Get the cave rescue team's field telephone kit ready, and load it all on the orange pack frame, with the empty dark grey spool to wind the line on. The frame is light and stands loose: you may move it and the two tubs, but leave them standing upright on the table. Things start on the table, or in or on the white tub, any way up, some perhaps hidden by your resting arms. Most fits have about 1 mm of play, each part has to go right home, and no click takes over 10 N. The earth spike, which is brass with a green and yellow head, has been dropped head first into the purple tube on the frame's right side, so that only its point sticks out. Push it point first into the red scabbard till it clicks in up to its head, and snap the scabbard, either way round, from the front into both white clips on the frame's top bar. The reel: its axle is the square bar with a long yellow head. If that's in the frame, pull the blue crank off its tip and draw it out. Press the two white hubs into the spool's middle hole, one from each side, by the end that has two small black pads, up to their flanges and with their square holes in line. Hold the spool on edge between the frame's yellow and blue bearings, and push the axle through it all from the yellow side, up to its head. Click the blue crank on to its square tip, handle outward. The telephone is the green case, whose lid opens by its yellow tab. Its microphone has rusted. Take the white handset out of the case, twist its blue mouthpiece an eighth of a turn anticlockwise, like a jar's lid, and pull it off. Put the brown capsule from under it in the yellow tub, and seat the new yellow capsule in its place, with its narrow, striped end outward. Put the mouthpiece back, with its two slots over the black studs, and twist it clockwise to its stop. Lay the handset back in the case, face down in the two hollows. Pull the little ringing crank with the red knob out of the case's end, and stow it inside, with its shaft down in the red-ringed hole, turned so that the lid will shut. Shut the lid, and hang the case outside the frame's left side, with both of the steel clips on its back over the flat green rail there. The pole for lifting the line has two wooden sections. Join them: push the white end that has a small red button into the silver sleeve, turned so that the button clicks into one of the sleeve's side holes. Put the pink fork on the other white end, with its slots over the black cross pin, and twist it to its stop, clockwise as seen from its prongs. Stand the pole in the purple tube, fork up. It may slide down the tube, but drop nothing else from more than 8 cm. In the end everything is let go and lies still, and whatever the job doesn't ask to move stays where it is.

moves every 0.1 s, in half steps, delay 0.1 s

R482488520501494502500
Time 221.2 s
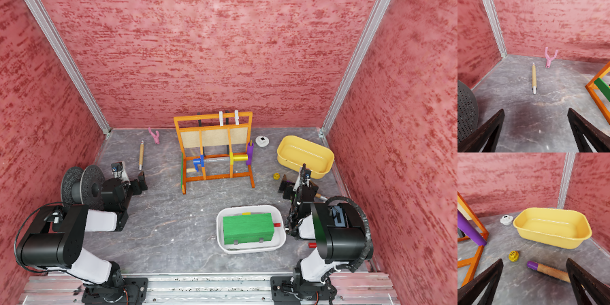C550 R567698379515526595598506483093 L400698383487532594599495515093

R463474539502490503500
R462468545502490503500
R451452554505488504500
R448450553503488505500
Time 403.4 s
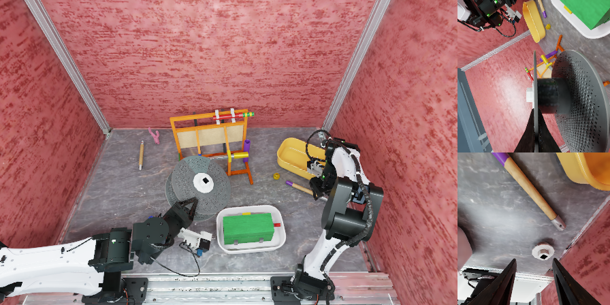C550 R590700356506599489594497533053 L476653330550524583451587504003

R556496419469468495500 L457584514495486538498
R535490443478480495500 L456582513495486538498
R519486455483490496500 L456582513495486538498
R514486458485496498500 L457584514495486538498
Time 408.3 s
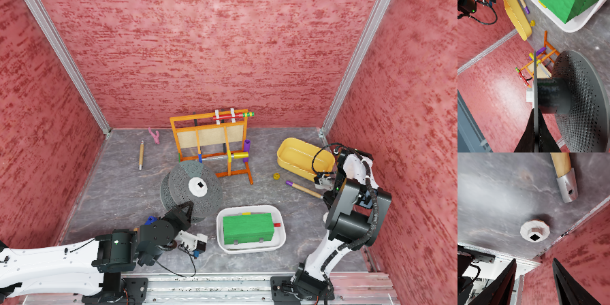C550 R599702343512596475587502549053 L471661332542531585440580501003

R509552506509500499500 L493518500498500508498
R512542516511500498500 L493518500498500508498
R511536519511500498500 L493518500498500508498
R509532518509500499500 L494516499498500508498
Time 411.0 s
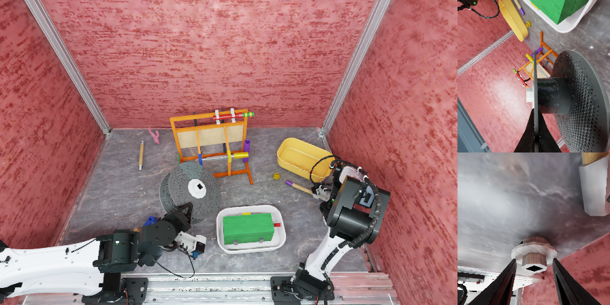C550 R600716341513597478588499548053 L471664332541533585437578500003

R498500501501500502465
R500500500501500502482
R500500500500500500488
R500500500500500500488
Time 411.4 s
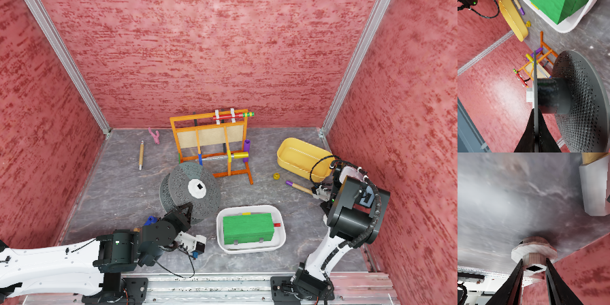C550 R601716341513597478588499548031 L471664332541533585437578500003

R500500500500500500488
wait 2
R500482500
R500462500
R500444500
R502426503
R502418508
R501416506
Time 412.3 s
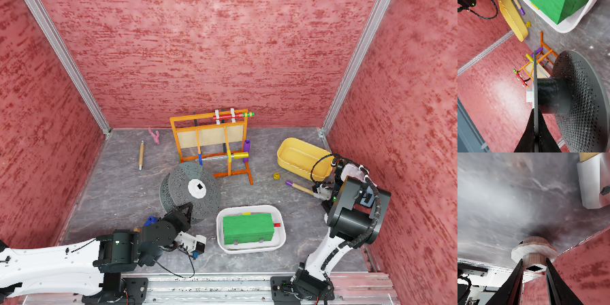C550 R600712341512596476588501548031 L471664332541533585437578500003

R500436500
R499454498
R499468498
R499472503
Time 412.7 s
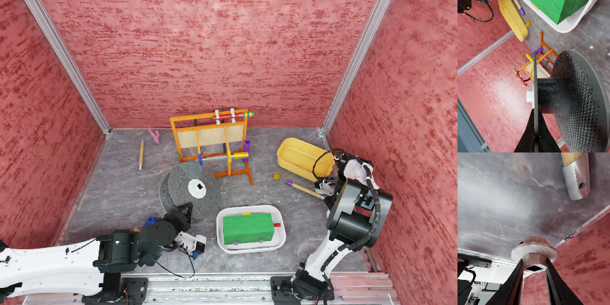C550 R600706341512596476588502548031 L471664332541533585437578500003

R501472506506500499490
R502472508506500499490
R502472508506500499490
R504472510507500496490
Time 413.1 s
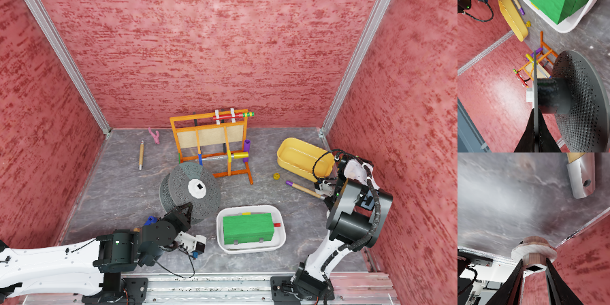C550 R600706340511596475588503548031 L471664332541533585437578500003

R504472510507500496490
R505474509507500496490
R504474510507500496490
R504474510507500496490
R504474510507500496490
R474472535528512499490 L501496506487492480498
R445470560547526504490 L503492512476486456498
R405464586570540515490 L508486521458474425498
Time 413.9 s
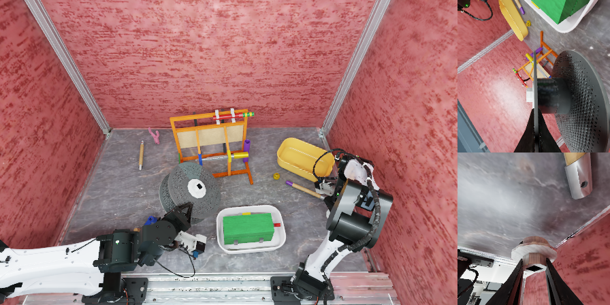C550 R599705342510597479589501546031 L470664332540534585440580497003

R373466599582550530490 L514482522446470400498
R355460600582552546490 L519478523435466383498
R350450604582552558490 L519478523430464374498
R347434594576544571490 L521478522428462371498
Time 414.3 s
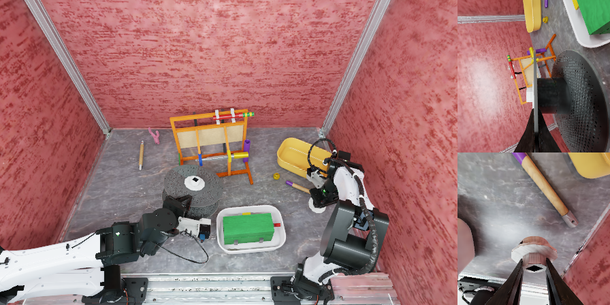C550 R581700352497599512596499527031 L470661338539536585482593469003

R342422583571538578490 L522478521427462369498
R340406565562526586490 L522478521426460367498
R337396548556518592490 L522474521425460366498
R339386524545506597490 L521472520429462372498
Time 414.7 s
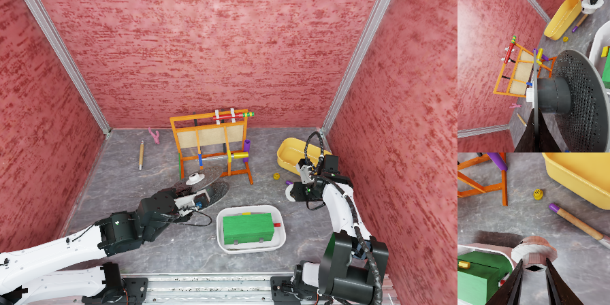C550 R558693359471586543596526513031 L470659344540540582544571445003

R339380502539496598490 L519470516434466381498
R347376476529482597490 L521472511445472398498
R352374454522472594490 L520474506454478413498
R364378431515462589490 L521478499471490441498
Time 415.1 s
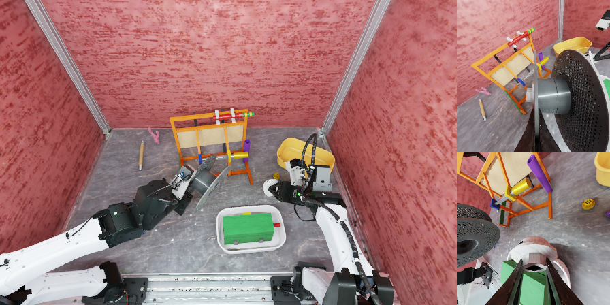C550 R536681355439559553576562518031 L470657348543542580581521446003

R375382410510454585490 L518480496483498461498
R393396413506452571490 L517482494492502475498
R408410423502454557490 L517480494496504482498
R420428462505466539490 L516480495498506485498
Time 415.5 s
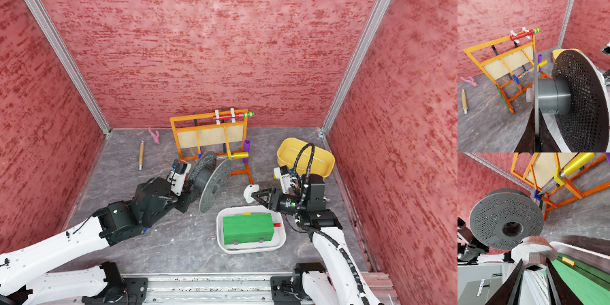C550 R518670342414531540544586527031 L471656348545542579586503449003

R431448495508478525490 L516480495499506487498
R440458518512490516490 L516480495500506488498
R448464530516496511490 L514480496500506488498
R468466529517502508490 L514480496500506488498
